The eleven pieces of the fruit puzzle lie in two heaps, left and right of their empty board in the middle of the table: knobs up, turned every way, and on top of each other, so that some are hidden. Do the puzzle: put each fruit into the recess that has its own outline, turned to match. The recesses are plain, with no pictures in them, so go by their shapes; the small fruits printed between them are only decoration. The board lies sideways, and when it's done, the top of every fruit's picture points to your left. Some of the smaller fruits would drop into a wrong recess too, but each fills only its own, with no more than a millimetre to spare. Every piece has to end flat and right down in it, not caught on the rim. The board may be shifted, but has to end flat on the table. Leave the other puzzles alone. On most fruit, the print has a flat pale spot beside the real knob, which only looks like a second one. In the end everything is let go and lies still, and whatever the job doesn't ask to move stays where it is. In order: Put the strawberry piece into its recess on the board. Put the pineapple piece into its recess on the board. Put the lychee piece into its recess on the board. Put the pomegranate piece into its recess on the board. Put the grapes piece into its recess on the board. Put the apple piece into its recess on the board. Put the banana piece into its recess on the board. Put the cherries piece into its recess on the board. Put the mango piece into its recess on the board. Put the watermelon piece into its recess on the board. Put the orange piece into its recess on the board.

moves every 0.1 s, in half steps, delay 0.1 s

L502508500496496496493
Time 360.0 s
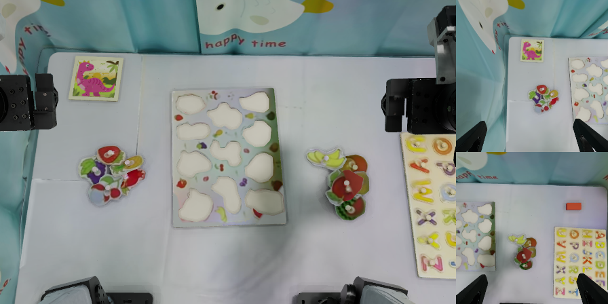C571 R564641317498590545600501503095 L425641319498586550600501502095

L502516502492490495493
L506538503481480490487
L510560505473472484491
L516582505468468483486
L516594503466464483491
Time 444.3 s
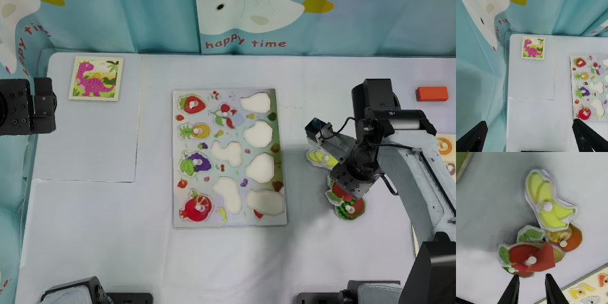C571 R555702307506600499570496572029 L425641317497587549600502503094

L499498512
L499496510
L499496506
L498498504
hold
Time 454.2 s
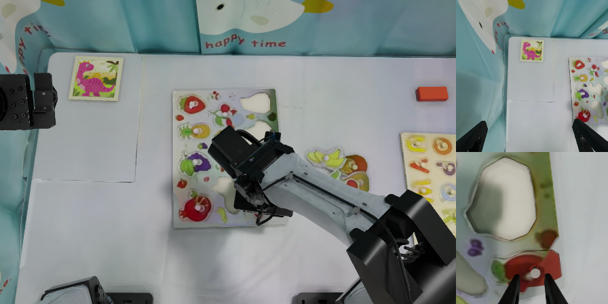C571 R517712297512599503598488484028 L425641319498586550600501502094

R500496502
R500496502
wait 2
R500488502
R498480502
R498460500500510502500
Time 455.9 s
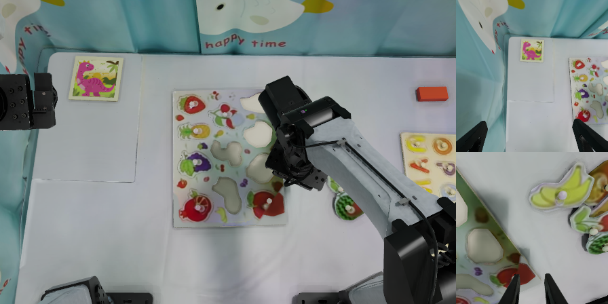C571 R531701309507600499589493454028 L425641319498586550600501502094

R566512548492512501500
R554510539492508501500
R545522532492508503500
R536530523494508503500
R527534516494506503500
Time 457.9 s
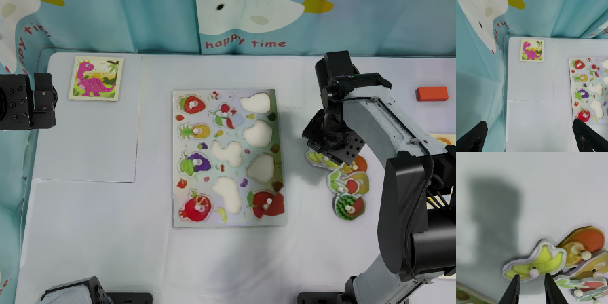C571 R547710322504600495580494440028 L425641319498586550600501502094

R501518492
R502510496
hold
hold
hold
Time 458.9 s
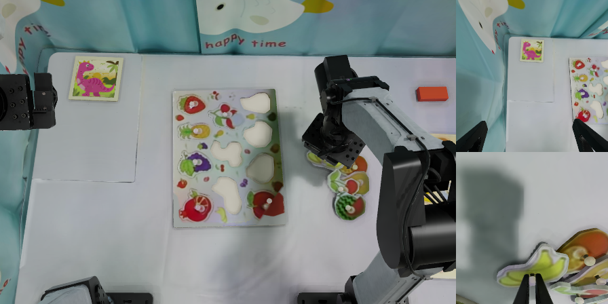C571 R547713320504600493581492442009 L425641319498586550600501502094

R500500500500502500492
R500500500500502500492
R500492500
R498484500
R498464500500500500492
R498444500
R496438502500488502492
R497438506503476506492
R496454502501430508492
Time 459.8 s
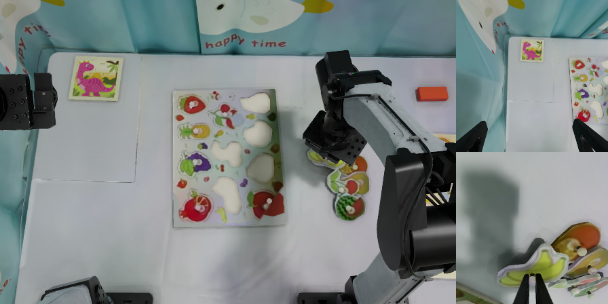C571 R547709320504600492582492443009 L425641319498586550600501502094

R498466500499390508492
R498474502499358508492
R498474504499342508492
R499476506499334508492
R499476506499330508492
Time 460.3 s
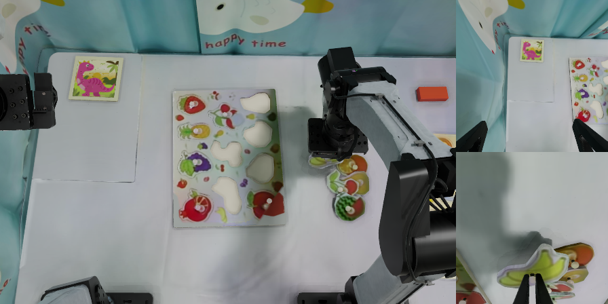C571 R547707320505599491600496506009 L425641319498586550600501502094

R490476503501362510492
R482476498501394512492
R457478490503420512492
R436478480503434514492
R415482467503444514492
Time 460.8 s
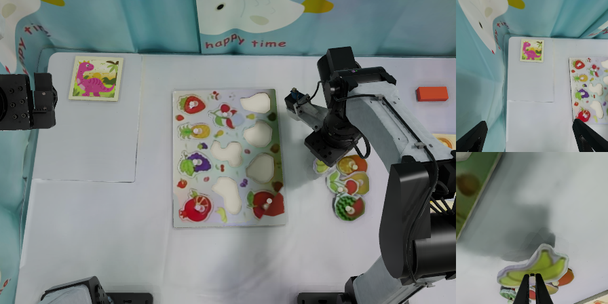C571 R545706320505600493572501569009 L425641319498586550600501502094

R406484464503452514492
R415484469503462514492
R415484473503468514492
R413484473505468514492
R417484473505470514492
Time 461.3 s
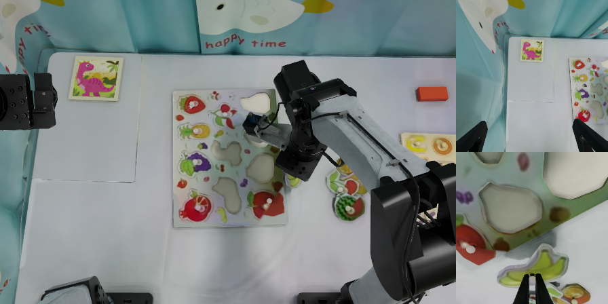C571 R529706314502600493549505587009 L425641319498586550600501502094

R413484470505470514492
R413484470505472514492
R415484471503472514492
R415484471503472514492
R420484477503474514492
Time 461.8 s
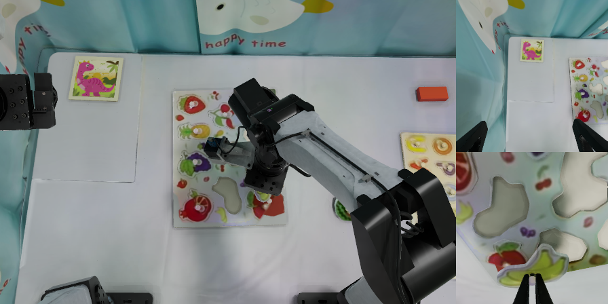C571 R514706307499600493530507595009 L425641319498586550600501502094

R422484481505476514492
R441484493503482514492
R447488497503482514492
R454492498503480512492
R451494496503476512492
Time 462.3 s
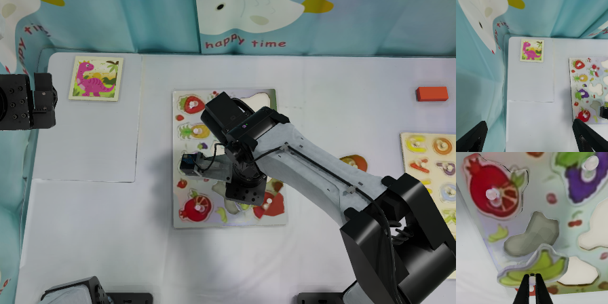C571 R504706303496600494517507598009 L425641319498586550600501502094

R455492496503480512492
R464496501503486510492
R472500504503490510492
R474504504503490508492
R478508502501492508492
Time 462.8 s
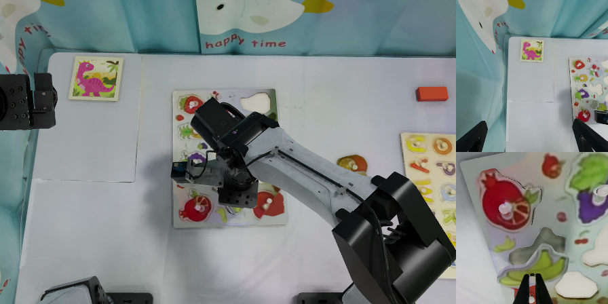C571 R500707303494600495509506599009 L425641319498586550600501502094

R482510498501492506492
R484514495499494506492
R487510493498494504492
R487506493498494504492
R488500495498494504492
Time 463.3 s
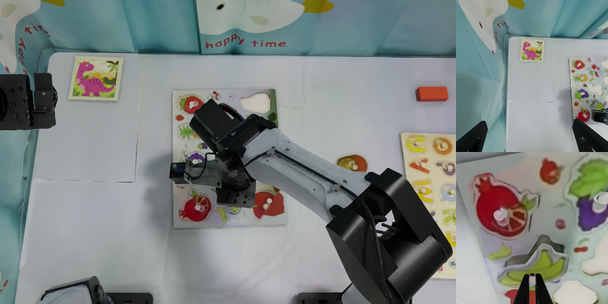C571 R499709303493600496508505600009 L425641319498586550600501502094

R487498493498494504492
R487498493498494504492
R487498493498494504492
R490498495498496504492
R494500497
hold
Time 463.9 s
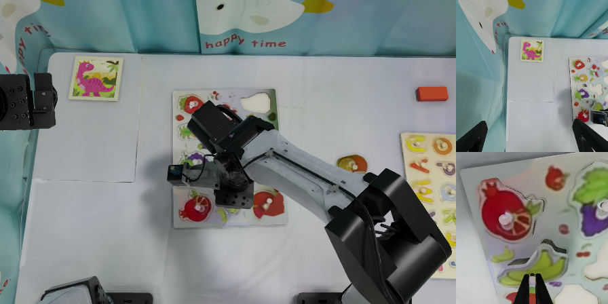C571 R498709303491600495506505600009 L425641319498586550600501502094

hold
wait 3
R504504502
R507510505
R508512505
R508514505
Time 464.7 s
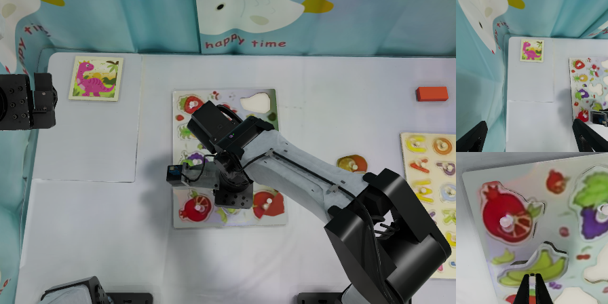C571 R498710303491599495505505600009 L425641319498586550600501502094

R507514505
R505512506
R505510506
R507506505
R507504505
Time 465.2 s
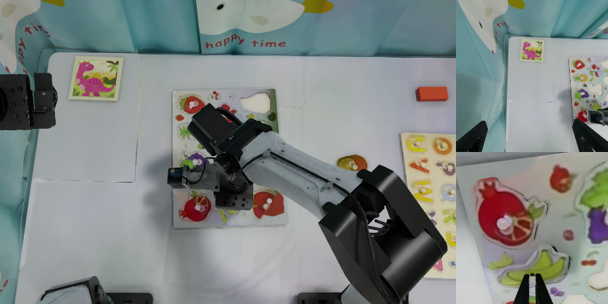C571 R498712302491599495504506600009 L425641319498586550600501502094

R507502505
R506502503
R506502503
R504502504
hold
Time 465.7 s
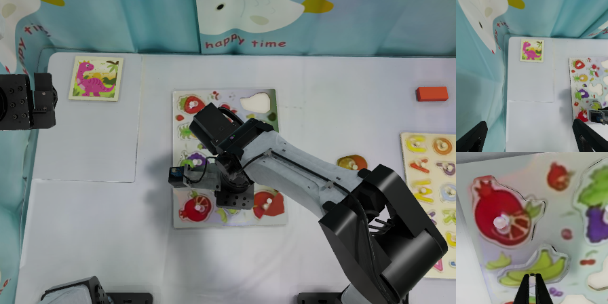C571 R498712303491599495504505600009 L425641319498586550600501502094

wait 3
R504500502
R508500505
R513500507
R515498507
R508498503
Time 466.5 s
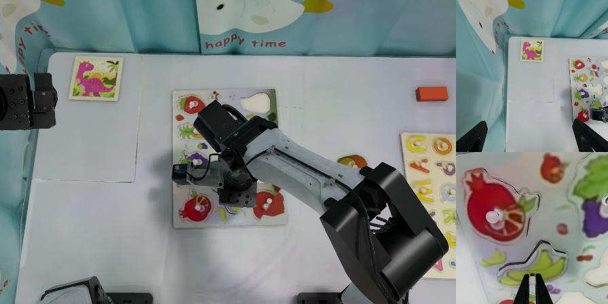C571 R500712304490599495505506600009 L425641319498586550600501502094

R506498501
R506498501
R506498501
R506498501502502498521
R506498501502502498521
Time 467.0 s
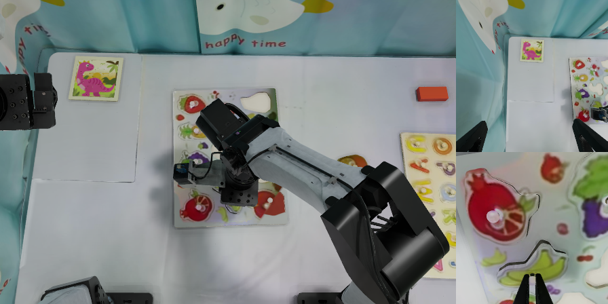C571 R500712304490599494505506600010 L425641319498586550600501502094

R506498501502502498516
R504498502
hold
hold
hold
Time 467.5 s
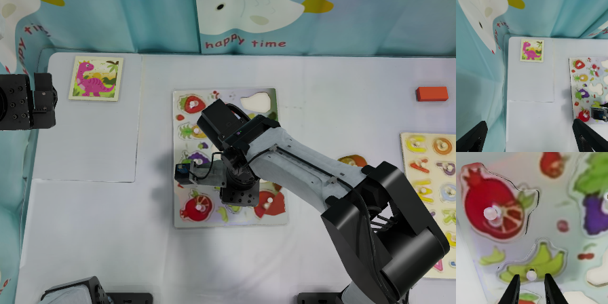C571 R501713304491599494505506600028 L425641319498586550600501502094

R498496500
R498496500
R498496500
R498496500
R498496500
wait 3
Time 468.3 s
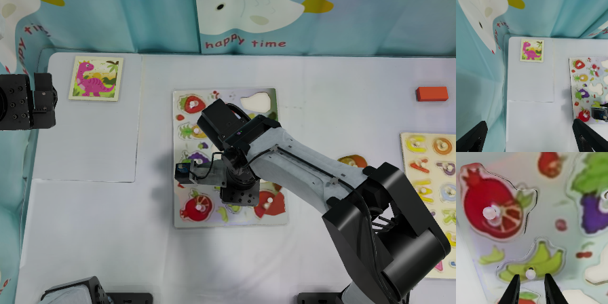C571 R501712304491599495506505600028 L425641319498586550600501502094

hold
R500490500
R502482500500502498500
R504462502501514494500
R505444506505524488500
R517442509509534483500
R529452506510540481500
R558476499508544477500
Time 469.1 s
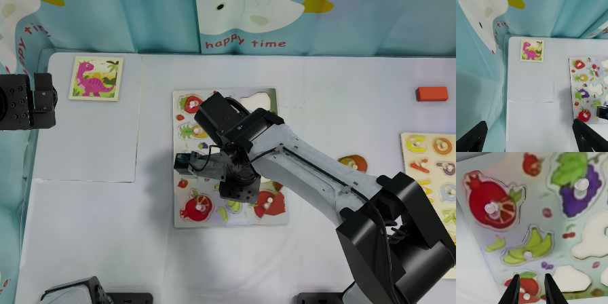C571 R502705305495600499517502598028 L425641319498586550600501502094

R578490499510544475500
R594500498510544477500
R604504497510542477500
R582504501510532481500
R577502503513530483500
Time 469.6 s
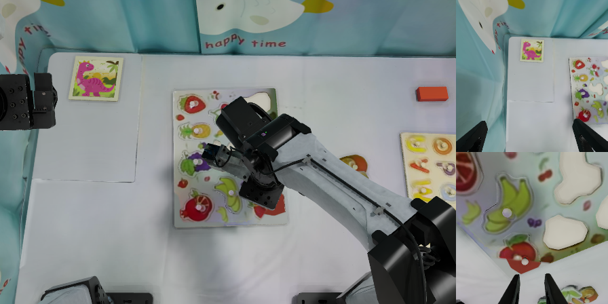C571 R517702304508600504542493590028 L425641319498586550600501502094

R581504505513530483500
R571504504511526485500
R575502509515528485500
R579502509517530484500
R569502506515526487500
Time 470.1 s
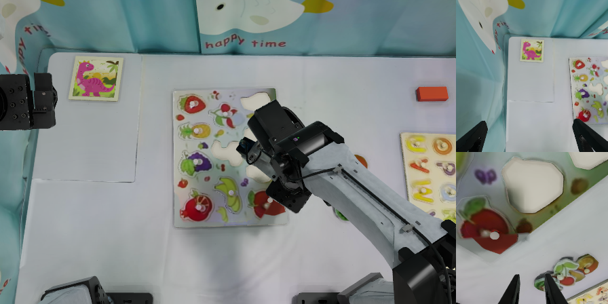C571 R531702303517598508557483580028 L425641319498586550600501502094

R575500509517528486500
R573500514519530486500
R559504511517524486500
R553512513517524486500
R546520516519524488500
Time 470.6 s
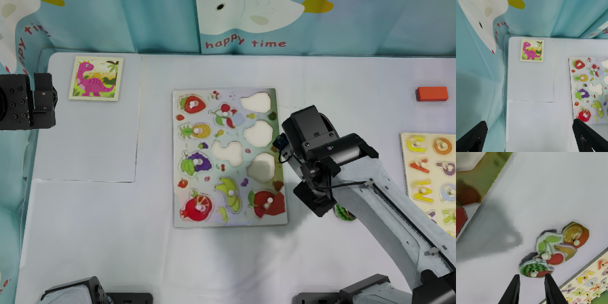C571 R545702302526596512570473566028 L425641319498586550600501502094

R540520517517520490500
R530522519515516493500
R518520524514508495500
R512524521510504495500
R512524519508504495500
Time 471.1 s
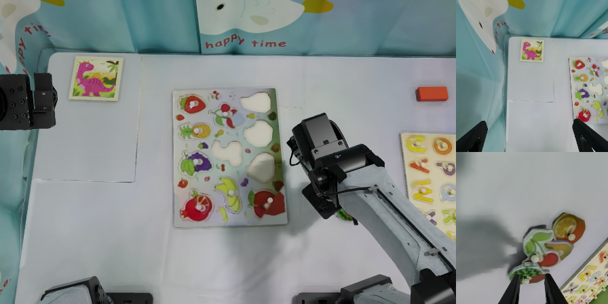C571 R551706303531594515575466557028 L425641319498586550600501502094

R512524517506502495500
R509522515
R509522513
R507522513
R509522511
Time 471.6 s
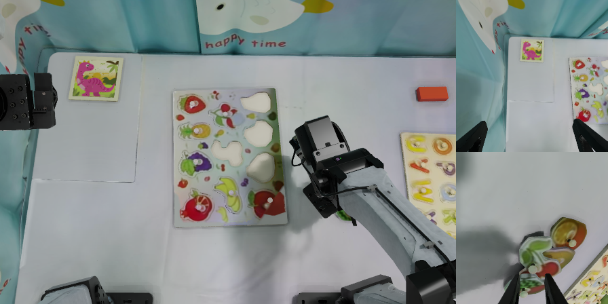C571 R552709304531593517576465555028 L425641319498586550600501502094

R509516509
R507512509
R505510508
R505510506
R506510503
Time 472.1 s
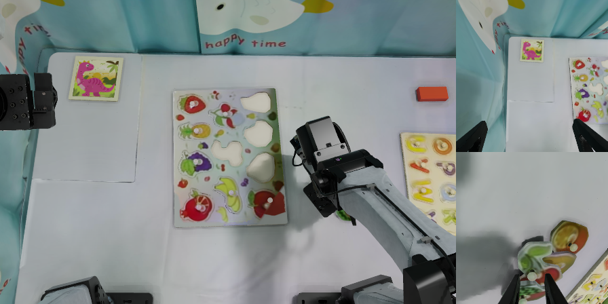C571 R552711305531593518576464554028 L425641319498586550600501502094

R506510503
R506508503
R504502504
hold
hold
